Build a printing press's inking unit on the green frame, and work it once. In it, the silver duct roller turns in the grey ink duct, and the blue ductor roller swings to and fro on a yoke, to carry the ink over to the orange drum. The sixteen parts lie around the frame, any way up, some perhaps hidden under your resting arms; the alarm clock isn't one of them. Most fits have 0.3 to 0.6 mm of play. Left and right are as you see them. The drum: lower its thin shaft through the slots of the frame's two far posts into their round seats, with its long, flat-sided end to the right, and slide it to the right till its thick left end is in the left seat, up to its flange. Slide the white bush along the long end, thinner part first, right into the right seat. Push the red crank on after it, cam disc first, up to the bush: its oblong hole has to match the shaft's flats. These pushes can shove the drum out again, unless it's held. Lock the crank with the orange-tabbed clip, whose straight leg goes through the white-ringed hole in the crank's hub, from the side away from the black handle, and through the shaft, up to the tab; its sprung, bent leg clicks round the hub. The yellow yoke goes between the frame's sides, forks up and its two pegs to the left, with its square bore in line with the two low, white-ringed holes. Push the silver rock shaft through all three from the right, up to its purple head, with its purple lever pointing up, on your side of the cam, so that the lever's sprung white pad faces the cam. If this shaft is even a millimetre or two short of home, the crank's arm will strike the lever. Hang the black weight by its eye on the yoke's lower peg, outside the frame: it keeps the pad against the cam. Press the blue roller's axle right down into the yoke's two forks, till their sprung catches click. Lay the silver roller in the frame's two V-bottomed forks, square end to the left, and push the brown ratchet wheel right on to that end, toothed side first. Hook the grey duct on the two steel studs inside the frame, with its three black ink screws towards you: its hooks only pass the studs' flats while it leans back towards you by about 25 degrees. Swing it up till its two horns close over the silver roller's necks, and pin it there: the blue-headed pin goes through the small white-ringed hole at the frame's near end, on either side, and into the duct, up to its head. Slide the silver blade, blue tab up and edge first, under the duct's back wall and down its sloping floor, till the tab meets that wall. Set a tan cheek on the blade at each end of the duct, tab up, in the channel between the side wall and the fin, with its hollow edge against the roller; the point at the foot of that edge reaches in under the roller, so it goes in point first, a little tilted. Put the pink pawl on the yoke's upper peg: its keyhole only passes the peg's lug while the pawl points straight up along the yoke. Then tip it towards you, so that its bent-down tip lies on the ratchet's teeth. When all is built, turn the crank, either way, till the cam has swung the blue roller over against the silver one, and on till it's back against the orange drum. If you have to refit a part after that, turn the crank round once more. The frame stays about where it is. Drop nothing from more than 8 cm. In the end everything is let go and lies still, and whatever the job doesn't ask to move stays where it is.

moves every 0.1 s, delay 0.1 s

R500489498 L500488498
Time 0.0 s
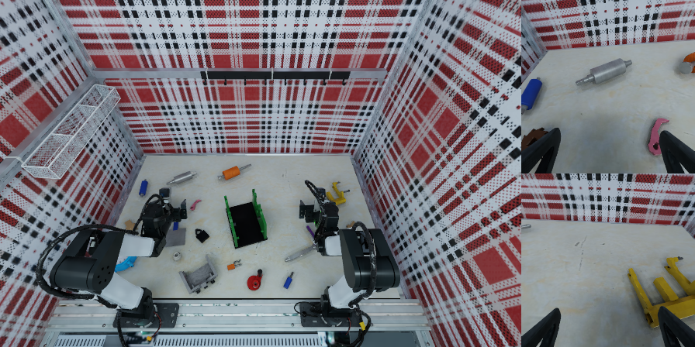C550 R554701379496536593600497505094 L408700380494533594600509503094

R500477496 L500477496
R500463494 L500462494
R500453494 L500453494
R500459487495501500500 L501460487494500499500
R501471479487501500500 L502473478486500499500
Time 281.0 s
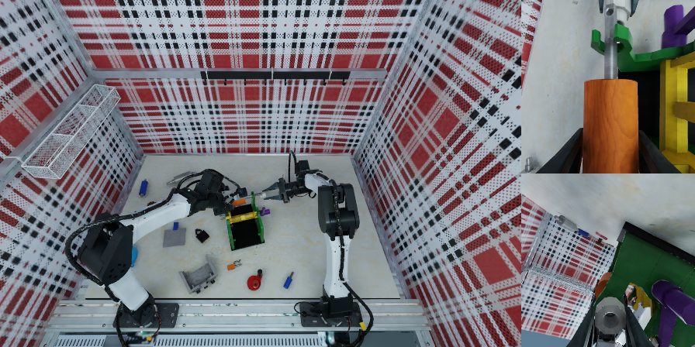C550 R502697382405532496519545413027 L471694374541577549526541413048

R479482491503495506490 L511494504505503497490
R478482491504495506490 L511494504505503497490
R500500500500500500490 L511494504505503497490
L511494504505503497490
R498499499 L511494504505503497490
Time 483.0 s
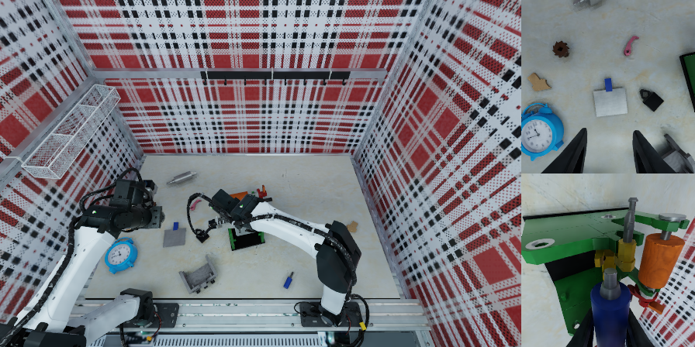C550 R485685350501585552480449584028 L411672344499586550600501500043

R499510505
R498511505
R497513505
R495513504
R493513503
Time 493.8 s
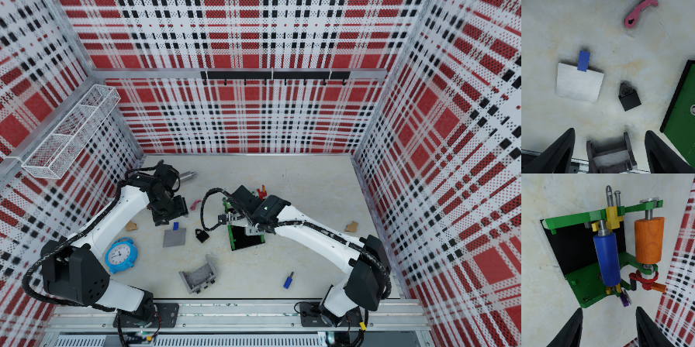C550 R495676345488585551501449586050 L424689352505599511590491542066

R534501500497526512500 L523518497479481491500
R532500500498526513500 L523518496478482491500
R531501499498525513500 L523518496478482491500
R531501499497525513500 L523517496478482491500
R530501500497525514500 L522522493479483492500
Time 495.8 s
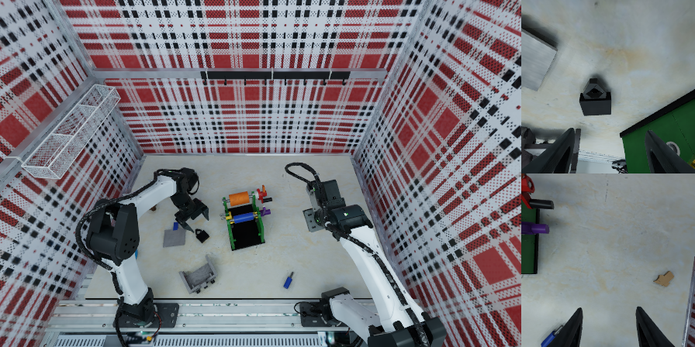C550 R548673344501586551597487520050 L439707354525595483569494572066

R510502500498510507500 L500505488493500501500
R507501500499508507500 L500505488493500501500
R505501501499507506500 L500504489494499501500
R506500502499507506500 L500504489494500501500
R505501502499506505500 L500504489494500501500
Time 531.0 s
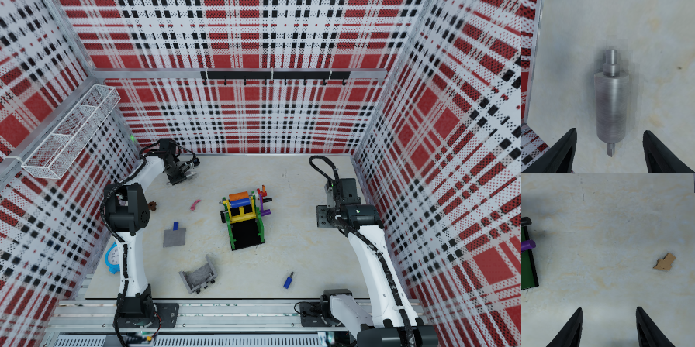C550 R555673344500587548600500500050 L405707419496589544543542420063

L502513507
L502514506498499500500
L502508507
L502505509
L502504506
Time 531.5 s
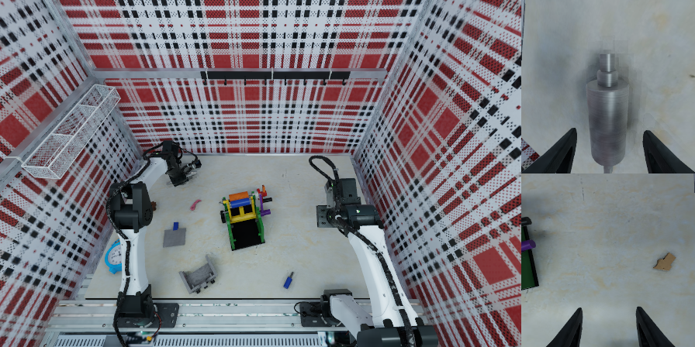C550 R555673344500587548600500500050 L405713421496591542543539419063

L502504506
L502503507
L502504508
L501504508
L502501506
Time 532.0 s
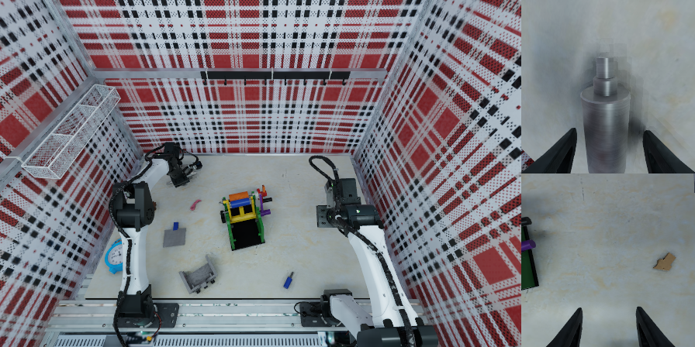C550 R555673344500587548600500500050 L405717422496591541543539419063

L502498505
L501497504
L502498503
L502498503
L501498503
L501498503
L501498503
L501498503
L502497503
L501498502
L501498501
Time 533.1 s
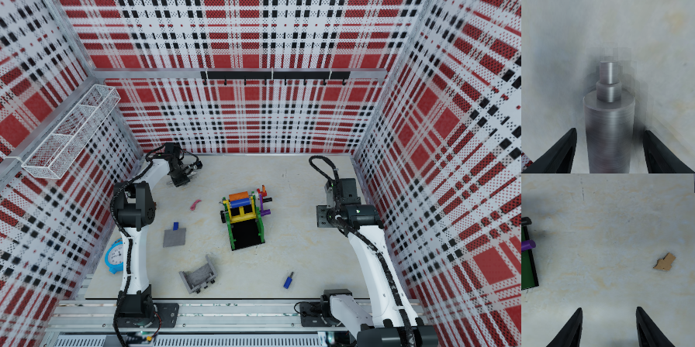C550 R555673344500587548600500500050 L405717423496590543543540419063

L502498500
L502498501
L501498501
L501498501
L501498500
L501498500
L502498500
L501498500
L501498500
L502498500
L501499500
L501499500
L502498500
L501498500500499499460
L501498500500499499460
L502498500500499499460
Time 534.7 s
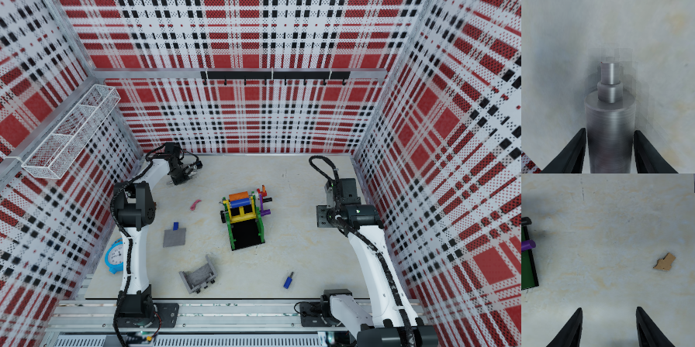C550 R555673344500587548600500500050 L405717423496590543543540419040

L502498500499499499462
L502498500499499499462
L502498500499499499462
L502498499
L502498499
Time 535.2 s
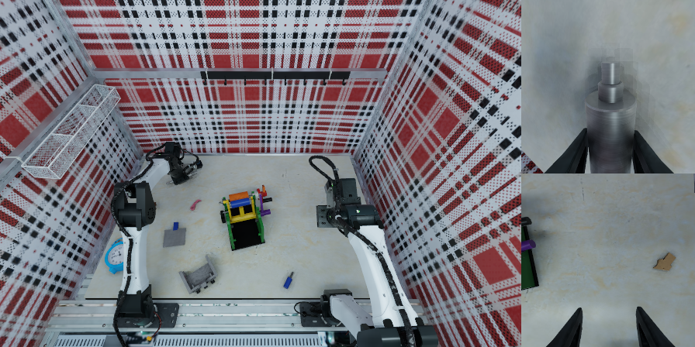C550 R555673344500587548600500500050 L405717423496590542543540419040

L502498499
L502499499
L502498499
L502498499
L502498499
L501499499
L501498499
L502498500
L501498500
L501498500
L501498500
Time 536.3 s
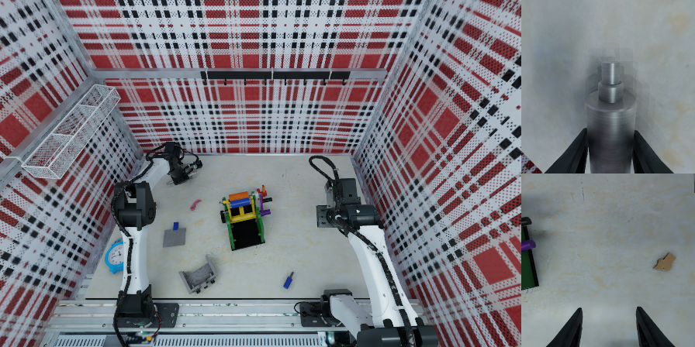C550 R555673344500587548600500500050 L405717423496591542544539419040

L501498500
L502499500
L502498500
L501498500
L501498500
L502499500
L501498500
L502499500
L502498500
L501498500
hold
L502498500
L502485499
L502472499
L511456491503501501490
L520444484505502502490
L532436471506503503490
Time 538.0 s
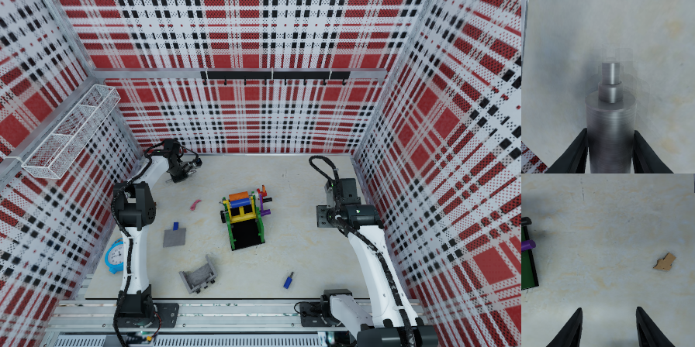C550 R555673344500587548600500500050 L406713421496591540544538418040

L539423467510504504490
L526433477510502503490
L524438476511501503490
L525446472510500504490
L525456466509500505490
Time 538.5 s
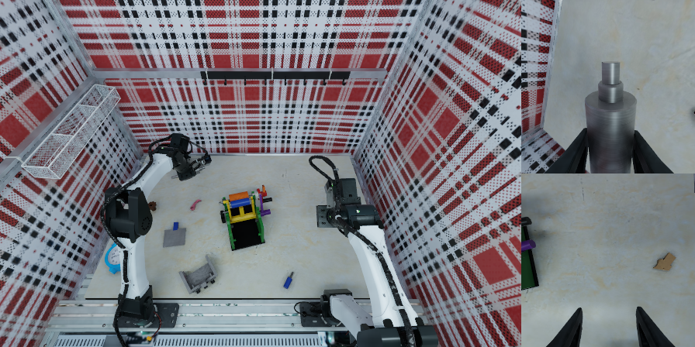C550 R555673344500587548600500500050 L421694411496588547537545418040

L529455468510501505490
L530455471512501504490
L517463482511499503490
L514467482511498503490
L516468481511499503490
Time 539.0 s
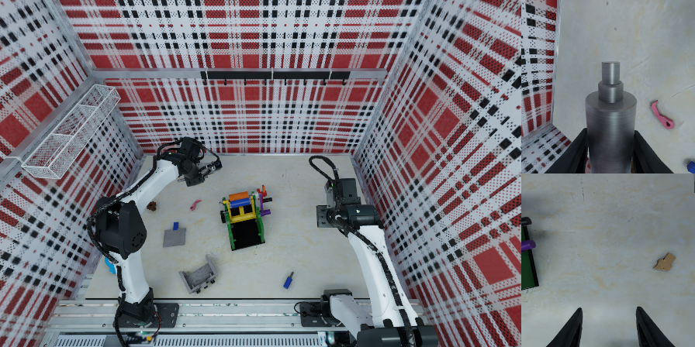C550 R555673344500587548600500500050 L434685399496586552530550419040

L520467475512499503490
L518466481512499502490
L519465481513499501490
L518466481513499501490
L520468475513499502490
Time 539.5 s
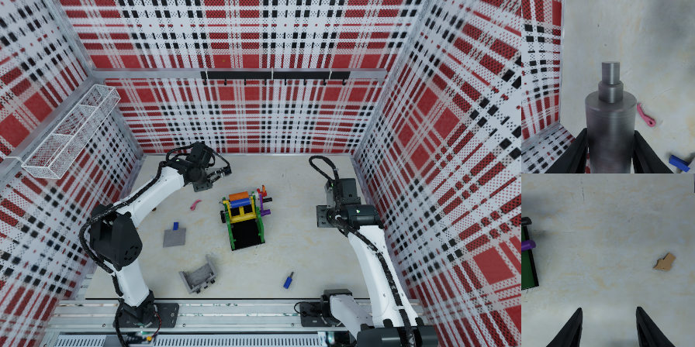C550 R555673344500587548600500500050 L444680390495582557525556421040

L516470481512498502490
L518470480512498501490
L517471480512498502490
L519472475512498502490
L513474479511498502490
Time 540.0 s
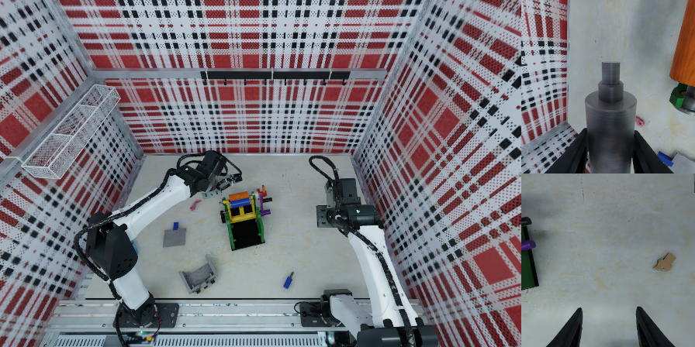C550 R555673344500587548600500500050 L456675381495578563519562424040

L513474477511498502490
L513476476512497502490
L509477478511497502490
L514481475511498502490
L515484475512498502490
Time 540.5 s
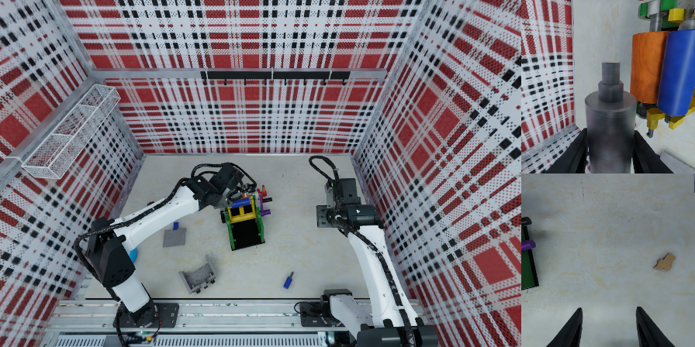C550 R555673344500587548600500500050 L467673371496573568513568428040

L509486480511496501490
L512490479511497501490
L513492481512497500490
L513496481512497501490
L512497484511497501490
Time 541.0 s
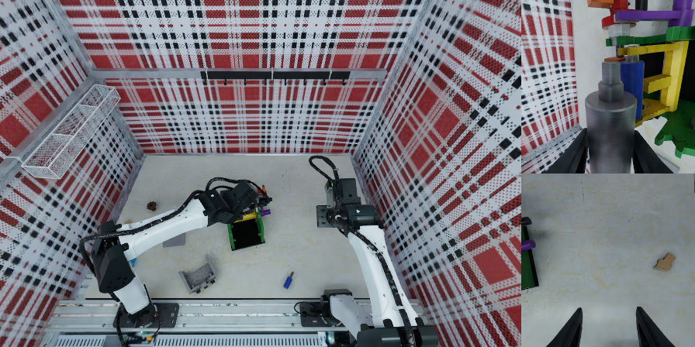C550 R555673344500587548600500500050 L476675360496569572507572431040

L510498491511496500490
L505501496510495500490
L503504498509495500490
L502503498508496500490
L502500499508497500490
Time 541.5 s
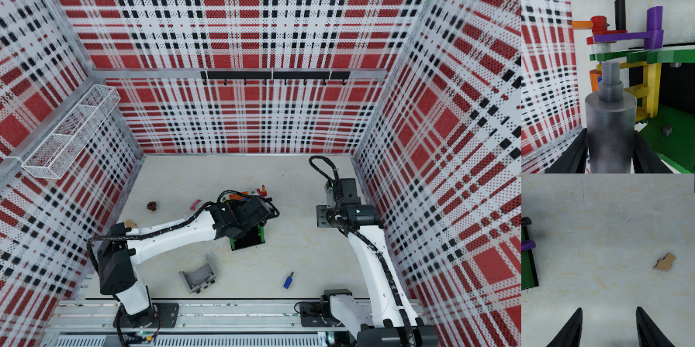C550 R555673344500587548600500500050 L482678355496566575506575435040

L499497501507497500490
L497498503507496500490
L496499504506496500490
L495502504506496500490
L495503503506497500490
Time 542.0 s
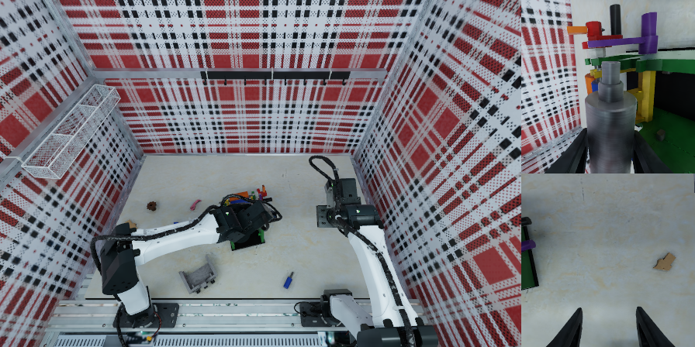C550 R555673344500587548600500500050 L483680355496565576507576436040

L495500503506497500490
L496497504506497500490
L497493504506497499490
L496493504506497499490
L496493504506497500490
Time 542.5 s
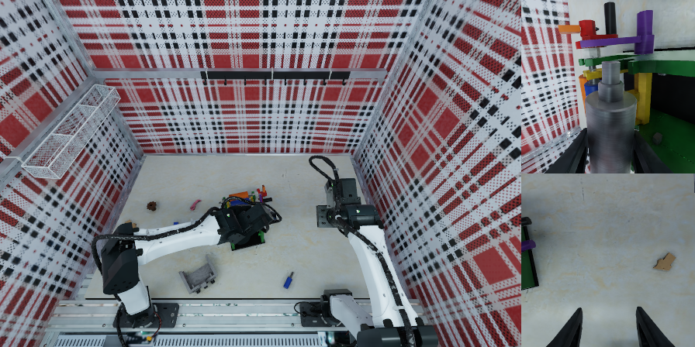C550 R555673344500587548600500500050 L483682355496565576507576436040

L495493503506497500490
L495493503506497500490
L495493503506497500490
L495493503506497500490
L495493503506497500490
L495494503505497500490
L495494502505498500490
L496493502504498500490
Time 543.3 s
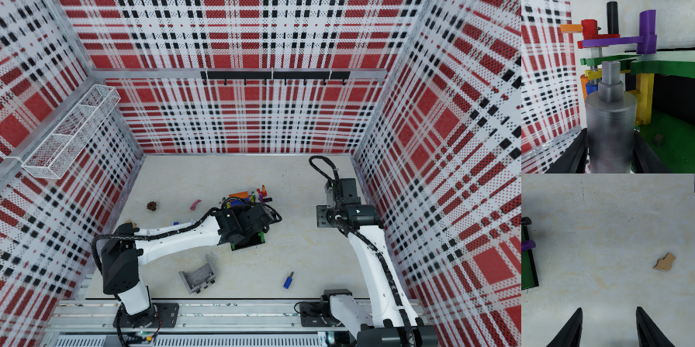C550 R555673344500587548600500500050 L483682355495563577507577437040

L496493502504498500490
L496492502504498500490
L496492502504498500490
L496492502504498500490
L497492502504498500490
L497492502504498500490
L497493502503498500490
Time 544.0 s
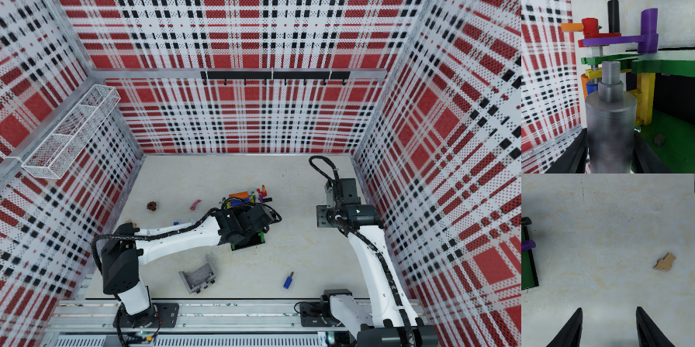C550 R555673344500587548600500500050 L482682355494563578507578438040

L497494501503499500490
L498494501
L498494501
L498494501
L498494501
L496491502504498499490
L494487503505498498490
L495488502504498498490
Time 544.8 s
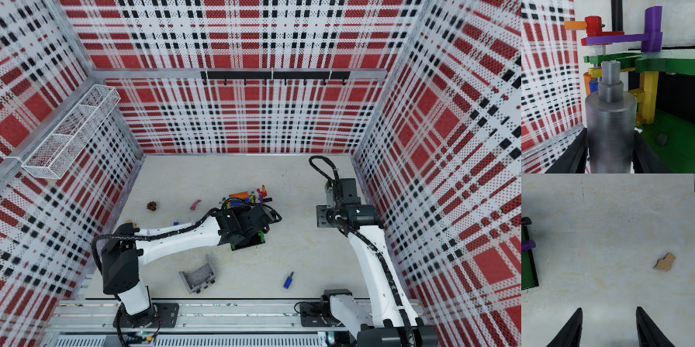C550 R555673344500587548600500500050 L482681356493561579508579440040

L496490502503498498490
L498492501502499498490
L499495499500500498490
L500497499
L500497499
L500497499
L500497499
L500496499
L500497499
L500497499
L500497499
L500497499
L500497499
L500497499
L500497499
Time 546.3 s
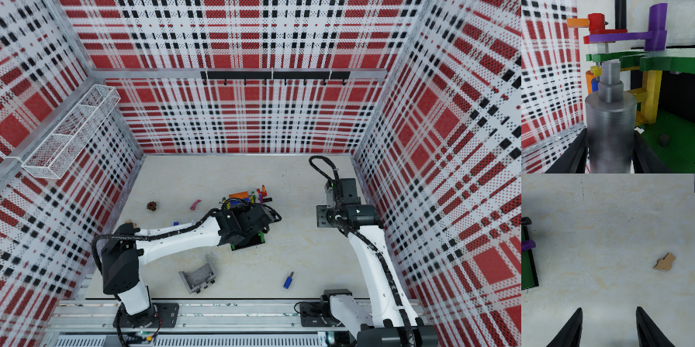C550 R555673344500587548600500500050 L481681356493560580508580440040

L501497499
hold
hold
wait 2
L500503500
L500506501
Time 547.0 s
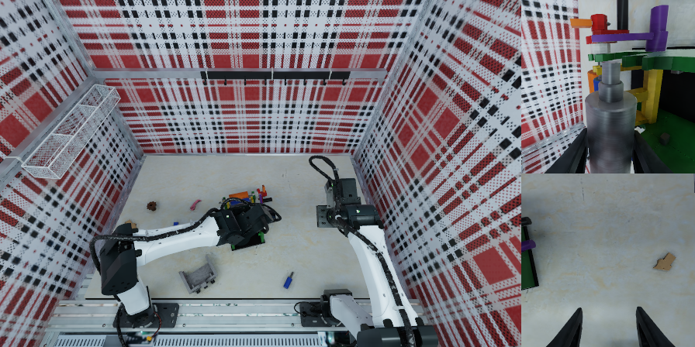C550 R555673344500587548600500500050 L482680356494560580509580440039

L500508501500500501490
L500509501
L500510502
L499511502
L499512502
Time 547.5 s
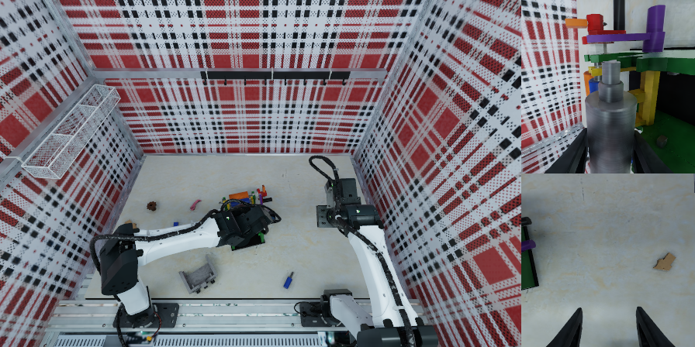C550 R555673344500587548600500500050 L481683356494560580509580440040

L500512503500500502490
L500510503
L500510503
L499512502499500503490
L499514502499500504490
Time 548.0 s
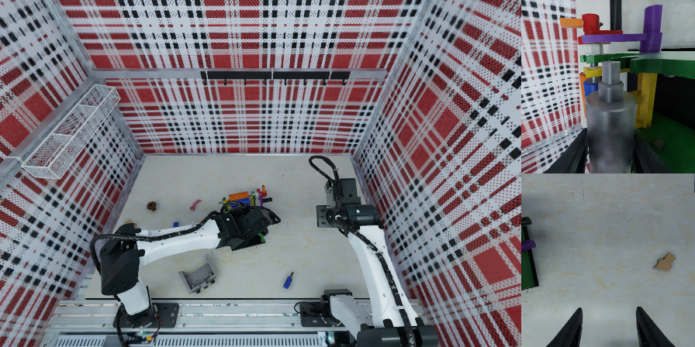C550 R555673344500587548600500500050 L482684356494560580510580441040

L499515502499500504490
L499516502499500504490
L499517502499500504490
L500516502499500504490
L502515502499500503490
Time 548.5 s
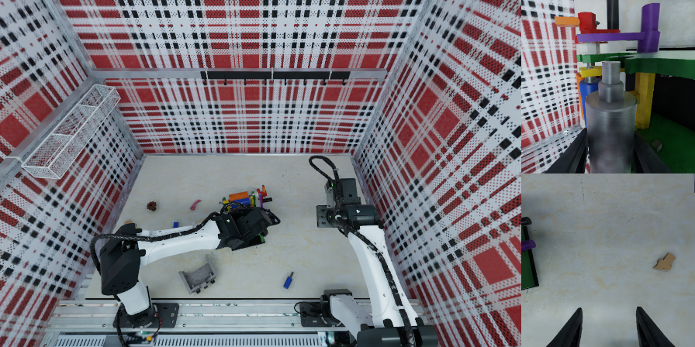C550 R555673344500587548600500500050 L481685355494560580510580441040

L503514502499501503490
L503514502499501503490
L504514502498501503490
L504514502498501503490
L505514502498501503490
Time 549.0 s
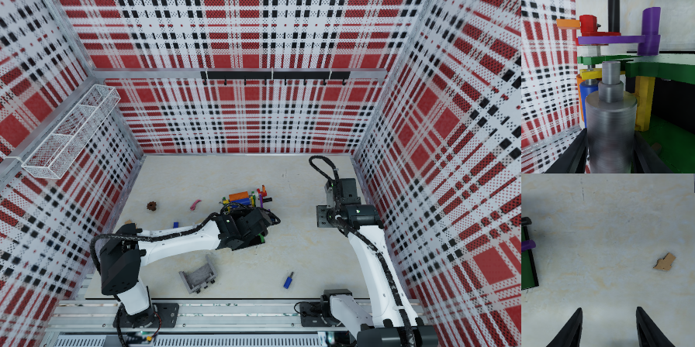C550 R555673344500587548600500500050 L482685356495560580511580441040

L507513502499501502490
L508512502
L508511502499501501490
L509511502
L509510503499501500490
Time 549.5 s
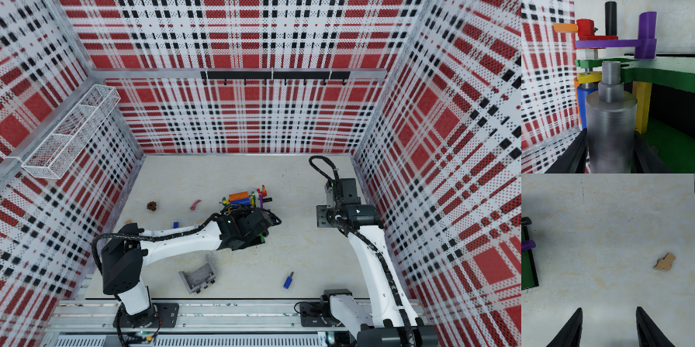C550 R555673344500587548600500500050 L483686356496560580511580441040

L508511502
L507513502
L506514502
L506515502
L505516501
L504517501
L503518500
L501519500497501501490
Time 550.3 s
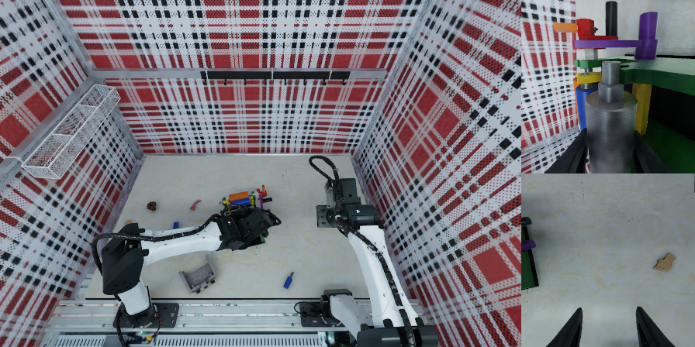C550 R555673344500587548600500500050 L483687356496559581513581442040

L500520499496501502490
L499520498496502502490
L497521498495502503490
L496522497495501503490
L497520496495501503490
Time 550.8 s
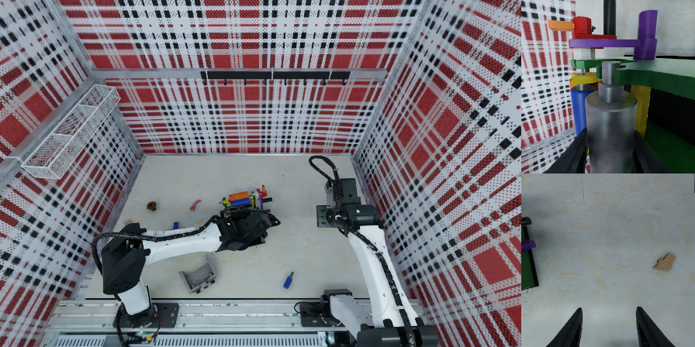C550 R555673344500587548600500500050 L483689356497559581513581442040

L497518496495501503490
L497517496495501504490
L497516496495501504490
L497516496495501504490
L497516496495501504490
L497516496495501504490
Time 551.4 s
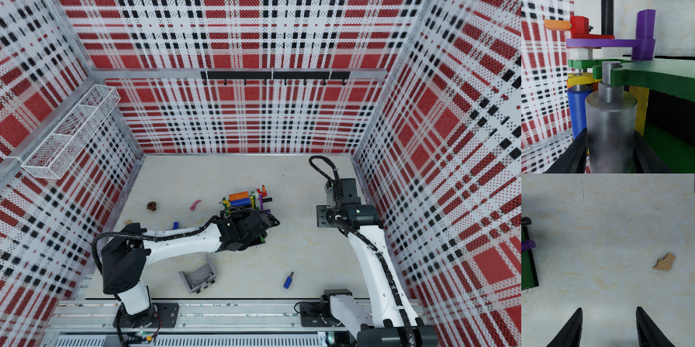C550 R555673344500587548600500500050 L483690356497559581513580442040

L497515496496501504490
L497514496496501504490
L497514496496501504490
L497513496496501504490
L497513496497501504490
L497513496497501504490
L497513497497501504490
L497513496497501504490
L497512496497501505490
L496512497497501505490
L497513497497501504490
L497513496497501504490
L497513496497501504490
L497512496497501504490
L497513496497501505490
L497513496497501505490
L497513497497501504490
L497513496497501504490
L499507498498501502490
L500500500500500500490
L500500500500500500524
L500501500500500501524
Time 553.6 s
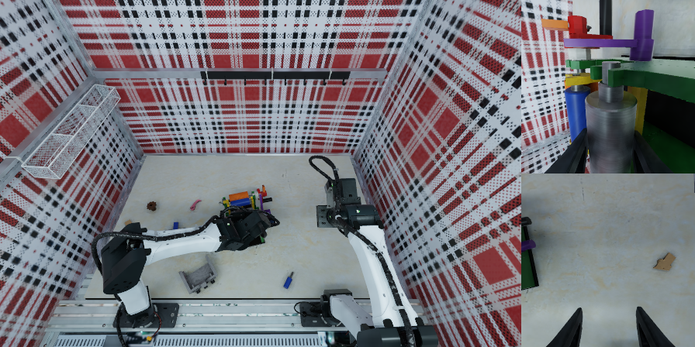C550 R555673344500587548600500500050 L483690356498559580514580441040

L501501500500500500522
hold
hold
hold
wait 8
L500493492
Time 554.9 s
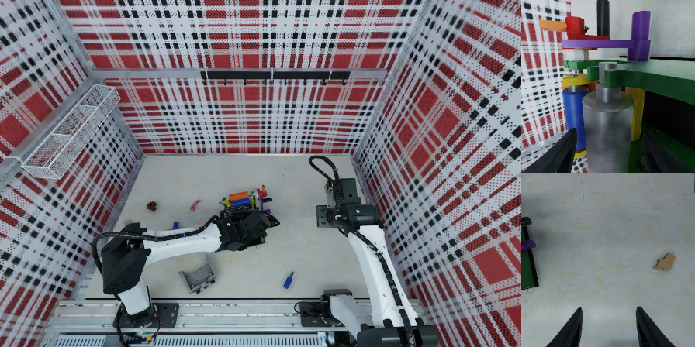C550 R555673344500587548600500500050 L483690356498560580514579441062

L500487482
L500480473
L498473470
L496469475
L493468480501498498500
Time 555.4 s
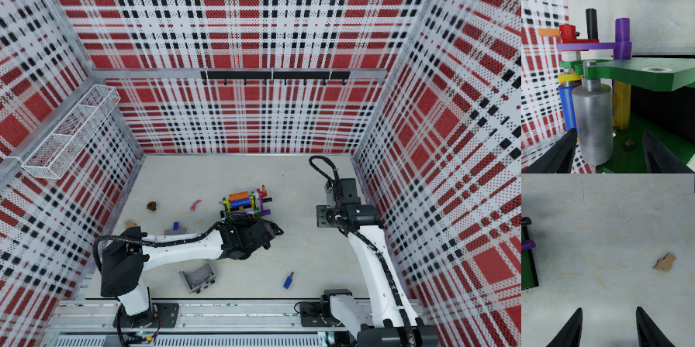C550 R555673344500587548600500500050 L485688347498560580510579440062

L485468488501495496500
L478468492501493494500
L467466499502489490500
L460464505503487486500
L459468507503487486500
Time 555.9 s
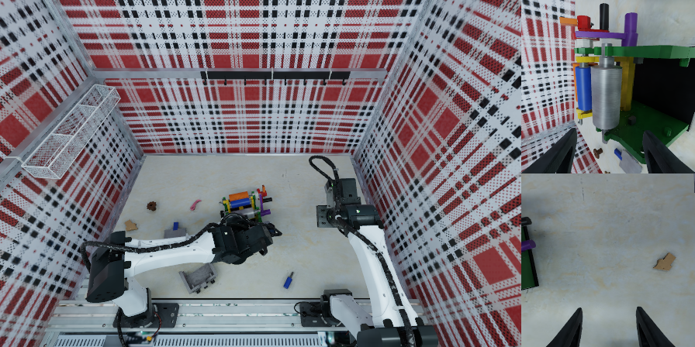C550 R555673344500587548600500500050 L480679343498559580521579442062

L454475509502486487500
L454480509501485487500
L459484507501487489500
L458488507501487488500
L458492507501487486500
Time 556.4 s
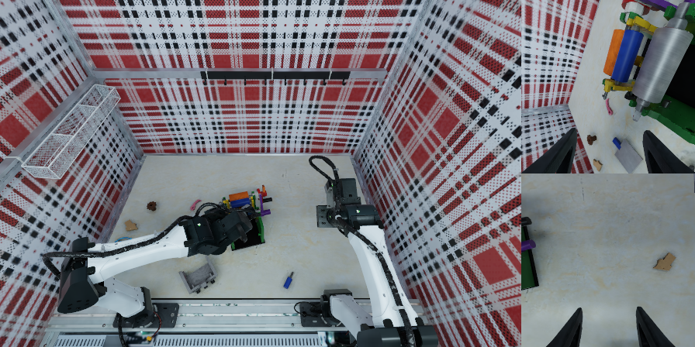C550 R555673344500587548600500500050 L465671348493557582543576451062

L454496508501486484500
L454497509501486482500
L467497507501489483500
L469499507502490483500
L469501508502489482500
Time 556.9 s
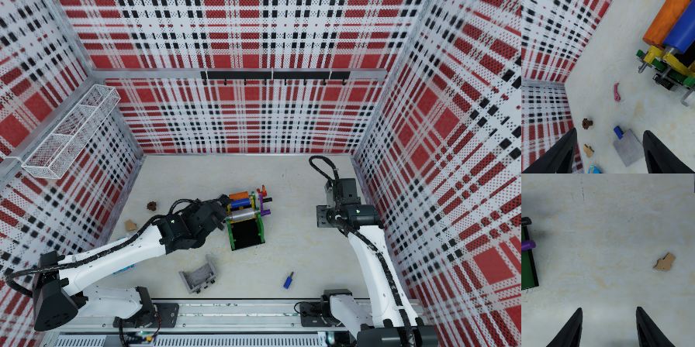C550 R555673344500587548600500500050 L447671352486557581562569462062

L471502507501490484500
L469500508502490482500
L469501509503490481500
L472503507503491483500
L472503508503491483505
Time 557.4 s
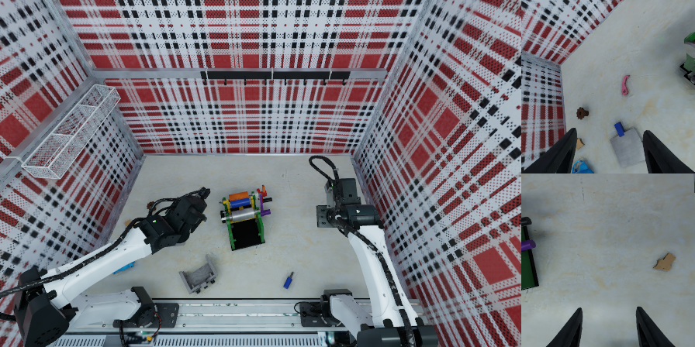C550 R555673344500587548600500500050 L431674356480558579578558477062

L472504509504491482505
L473504509503492483500
L473504509504492482500
L474504511505492481500
L476504509505493483500
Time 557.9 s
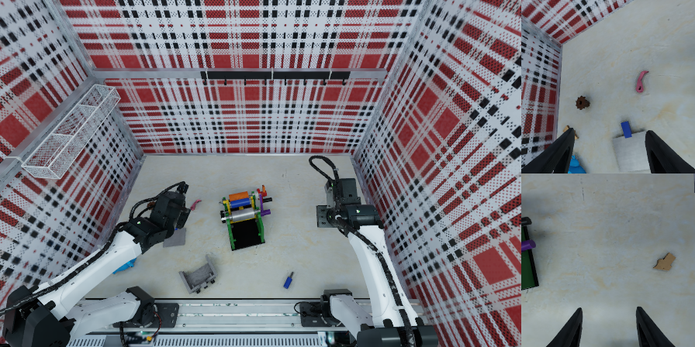C550 R555673344500587548600500500050 L417678359477560576589545492067

L475505510505493483500
L475506511506493482500
L476505511506493483500
L477510512506493484500
L479513513507494484500
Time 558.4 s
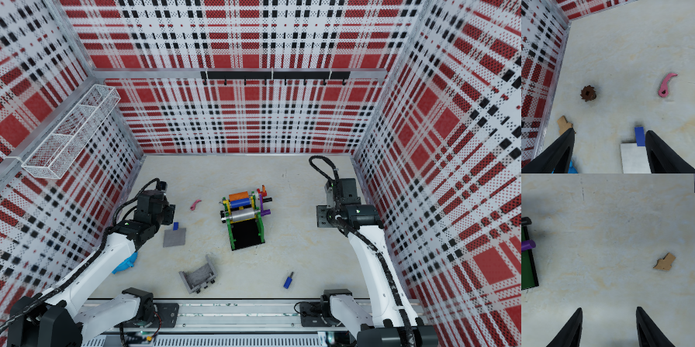C550 R555673344500587548600500500050 L403683362475563574595530508067

L476519514506493484500
L475523514506493484500
L477521516507493484500
L477520517508494485500
L487510515509497488500
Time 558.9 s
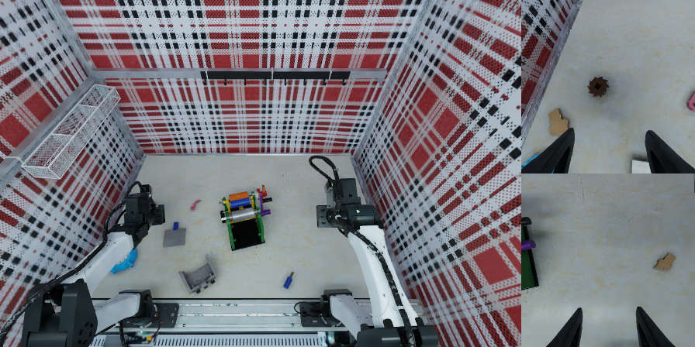C550 R555673344500587548600500500050 L390696365473567570596514524067

L490507517509498490500
L492505519509499492500
L490508519507499493500
L490508516506499494500
L494503513506500495500
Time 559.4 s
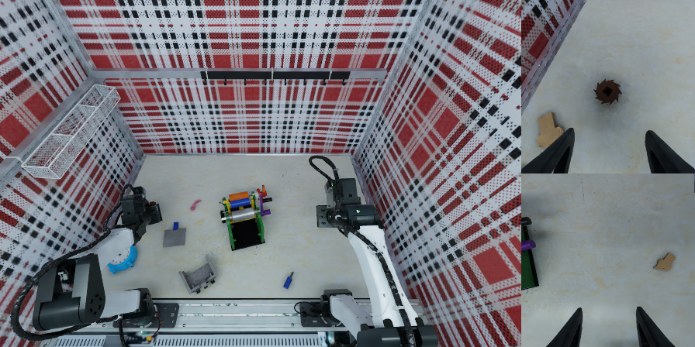C550 R555673344500587548600500500050 L384703369473567570595506531067

L497500513506501496500
L499499513505502497500
L500500512505502498500
L499499512504502498500
L499497513505502498500
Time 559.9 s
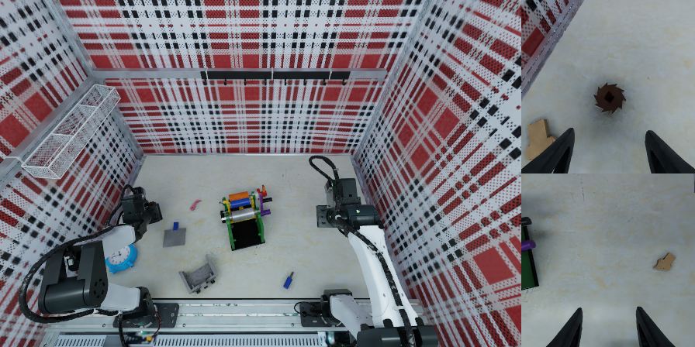C550 R555673344500587548600500500050 L383707372474566570595504531067

L498497513505502498500
L498494513505502498500
L499491512505502499500
L500489511505502499500
L500487511505502499500
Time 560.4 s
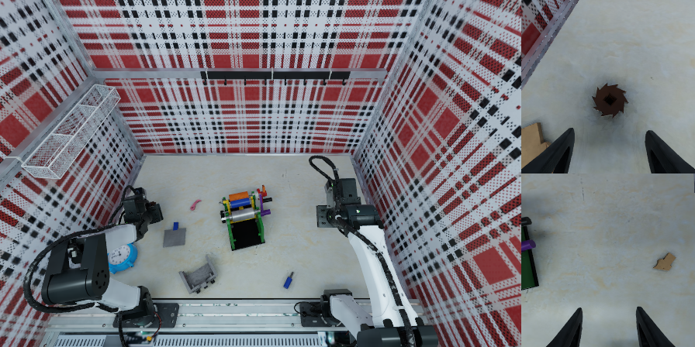C550 R555673344500587548600500500050 L382709373474567570595503532067

L500488510505502499500
L500488510505502499500
L500488509505502499500
L500489509505502499500
L500489509504502499500
L501489509504502499500
L501490508504502499500
L501490508504502499500
L501490508504502499500
L501490508504502499500
L501490508504502499500
L500490508504502499500
